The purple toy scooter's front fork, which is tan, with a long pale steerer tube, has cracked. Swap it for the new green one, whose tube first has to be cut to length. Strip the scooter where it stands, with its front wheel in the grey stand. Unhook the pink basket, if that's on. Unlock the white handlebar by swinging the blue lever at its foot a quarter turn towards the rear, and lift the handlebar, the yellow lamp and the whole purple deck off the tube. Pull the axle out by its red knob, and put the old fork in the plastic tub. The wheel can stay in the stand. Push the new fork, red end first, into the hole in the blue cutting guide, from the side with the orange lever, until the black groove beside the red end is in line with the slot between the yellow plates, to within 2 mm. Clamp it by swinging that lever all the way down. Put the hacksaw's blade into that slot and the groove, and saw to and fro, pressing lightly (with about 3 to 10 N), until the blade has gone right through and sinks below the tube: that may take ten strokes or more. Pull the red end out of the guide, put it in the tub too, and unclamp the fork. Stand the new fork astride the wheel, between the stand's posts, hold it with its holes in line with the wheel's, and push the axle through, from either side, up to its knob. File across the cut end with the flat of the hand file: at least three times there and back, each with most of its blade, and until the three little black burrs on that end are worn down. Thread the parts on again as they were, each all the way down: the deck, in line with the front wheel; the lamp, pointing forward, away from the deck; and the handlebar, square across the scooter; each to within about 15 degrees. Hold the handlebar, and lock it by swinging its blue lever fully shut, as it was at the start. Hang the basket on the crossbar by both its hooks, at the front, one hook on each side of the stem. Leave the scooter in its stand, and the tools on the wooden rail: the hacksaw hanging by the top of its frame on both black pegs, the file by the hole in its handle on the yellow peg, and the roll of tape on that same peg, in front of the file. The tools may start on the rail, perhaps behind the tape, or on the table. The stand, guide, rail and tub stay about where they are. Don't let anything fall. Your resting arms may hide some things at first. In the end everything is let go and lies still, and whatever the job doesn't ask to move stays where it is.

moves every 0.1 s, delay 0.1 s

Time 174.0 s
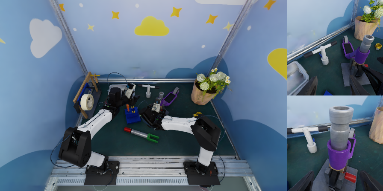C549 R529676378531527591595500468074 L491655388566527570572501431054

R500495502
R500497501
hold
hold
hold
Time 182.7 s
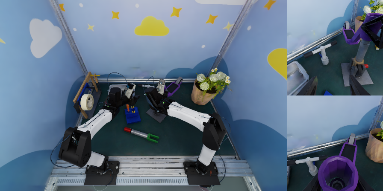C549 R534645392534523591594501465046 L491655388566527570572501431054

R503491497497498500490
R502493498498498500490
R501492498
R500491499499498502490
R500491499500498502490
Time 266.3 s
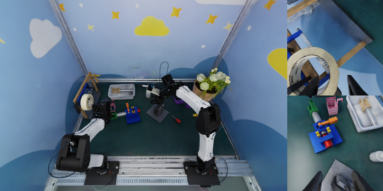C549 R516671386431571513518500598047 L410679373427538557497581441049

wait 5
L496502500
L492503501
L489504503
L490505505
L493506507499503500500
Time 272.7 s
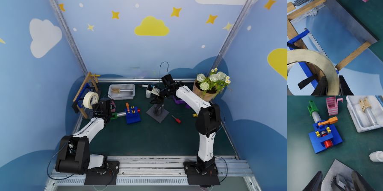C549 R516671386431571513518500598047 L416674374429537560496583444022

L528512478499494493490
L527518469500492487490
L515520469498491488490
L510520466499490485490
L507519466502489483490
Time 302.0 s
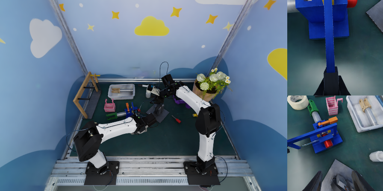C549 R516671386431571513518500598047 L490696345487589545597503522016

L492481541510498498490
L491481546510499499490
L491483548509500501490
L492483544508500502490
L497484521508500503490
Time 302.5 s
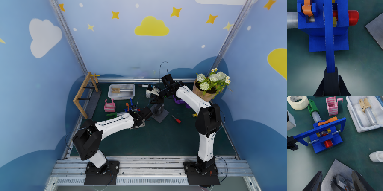C549 R516671386431571513518500598047 L487695357489588546597499524016

L503484498508500503490
L505484487508500503490
L502484491508499502490
L501482494509498500490
L501479497510497499490
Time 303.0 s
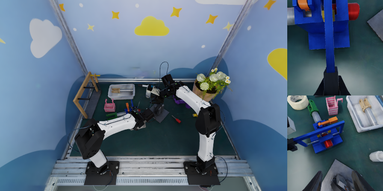C549 R516671386431571513518500598047 L488697351487589545597503522016

L501480496509498499490
L501480498509498499490
L500480501510498499490
L500481502510498499490
L500481502510498500490
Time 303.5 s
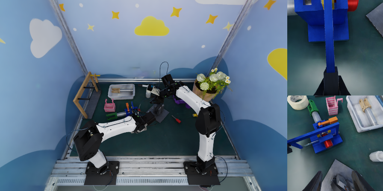C549 R516671386431571513518500598047 L490696346488589544597502523016

L500481502510498500490
L499481504510498500490
L498481507510498500490
L497480510510498500490
L497481511510499500490
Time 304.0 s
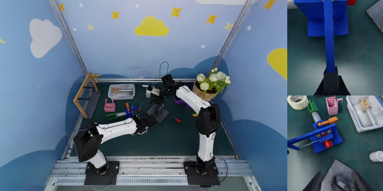C549 R516671386431571513518500598047 L491696344488589544597502523016

L497480511510499500490
L497480511510499500490
L497482510509499500490
L498487509507499501490
L499493507505499501490
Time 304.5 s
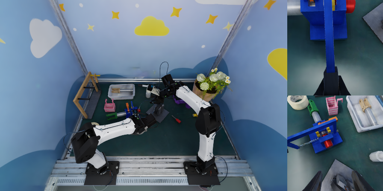C549 R516671386431571513518500598047 L490693345488586549597499524016

L500496505503499501490
L500496504
L500497503
L501498502
hold
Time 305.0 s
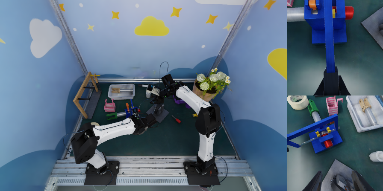C549 R516671386431571513518500598047 L490691346487584552597500524016

L501502499
L501502499
L501502499
L501502499
L501502499
L501502499
L501502499
L501502499
L497501513497501500490
L494499527496501499490
L494499529495501499490
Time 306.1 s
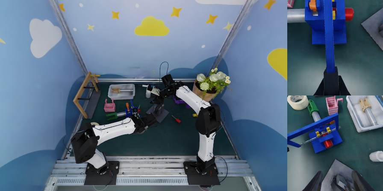C549 R516671386431571513518500598047 L489691349487585551597500525016

L492499533495502499490
L491500534494503500490
L492501528494503500490
L499502502496503500490
L506503475497503500490
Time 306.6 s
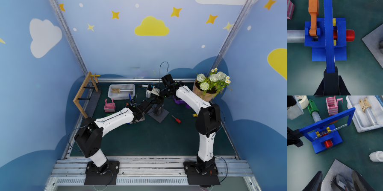C549 R516671386431571513518500598047 L486689362488587547596499527016

L506504470498502501490
L507502463
L508499462
L506498468501500497490
L499497495501499497490
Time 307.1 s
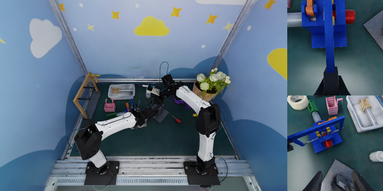C549 R516671386431571513518500598047 L490691348487588545597503524016

L492498522501499497490
L493499527501500497490
L492499534
L492501536
L493503531
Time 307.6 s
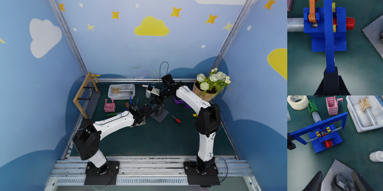C549 R516671386431571513518500598047 L487690357489588546597499525016

L499502505
L506502478
L506502473
L507501464
L508499462
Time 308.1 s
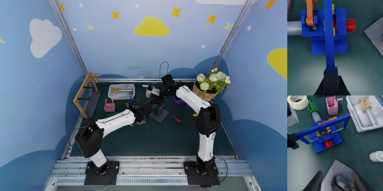C549 R516671386431571513518500598047 L489692353487589544597502524016

L506498468502499498490
L499498495502499497490
L493498523502499497490
L492498528502500498490
L492499533
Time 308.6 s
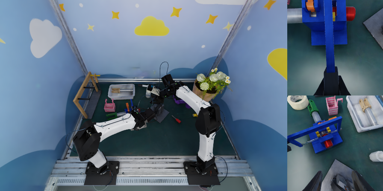C549 R516671386431571513518500598047 L489691353489588546597499526016

L492501536
L492503531
L499502507
L504502484
L506502473
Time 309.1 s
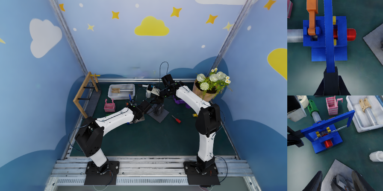C549 R516671386431571513518500598047 L487691359488588545597501525016

L503501477
L503499481
L502497484502499497490
L502498484
L502498484
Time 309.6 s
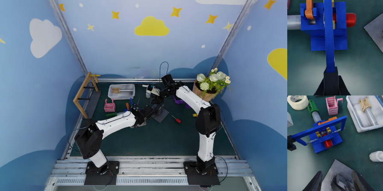C549 R516671386431571513518500598047 L489692352487589545597502524016

L501498487
L500498489
L500498489
L500498489
L500498490
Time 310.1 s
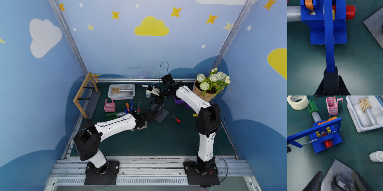C549 R516671386431571513518500598047 L490692348488589545597501525016

L499499493
L498499496
L497499498
L497498498
L497498498
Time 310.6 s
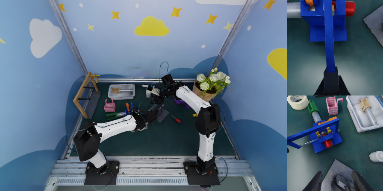C549 R516671386431571513518500598047 L490692347488589545597501525016

L498498499
hold
hold
hold
hold
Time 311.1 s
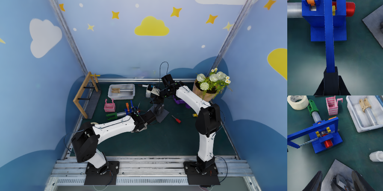C549 R516671386431571513518500598047 L490691346489588546597499525016

hold
L497502511
L494504521
L493506530
L493508534
L494510534
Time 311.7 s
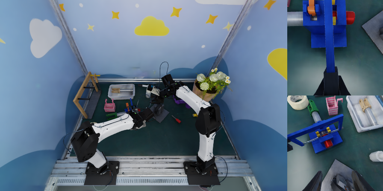C549 R516671386431571513518500598047 L488691353490587548597498525016

L495510533497501501490
L497506525
L501505509
L504505495
L505505493
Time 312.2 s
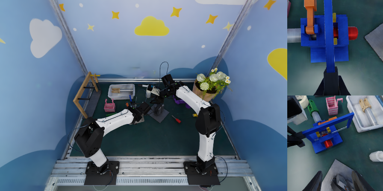C549 R516671386431571513518500598047 L486693361489587547597499524016

L504506490
L504507488
L504507487
L503504491
L503502493
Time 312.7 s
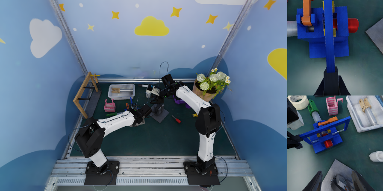C549 R516671386431571513518500598047 L487696357488588546597501523016

L503501493
L503501491
L503501490
L502499494
L501499497
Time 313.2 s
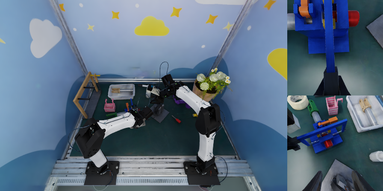C549 R516671386431571513518500598047 L488697354488588545597501523016

L501498499
L501499499
L501499499
L501499499
L501499499
hold
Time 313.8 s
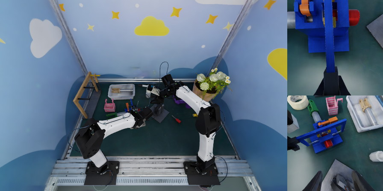C549 R516671386431571513518500598047 L488696354488588546597500524016

hold
hold
hold
R513505496501504501500 L500493499
R526510491501509503500 L500487499
R536512487502512505500 L501481499
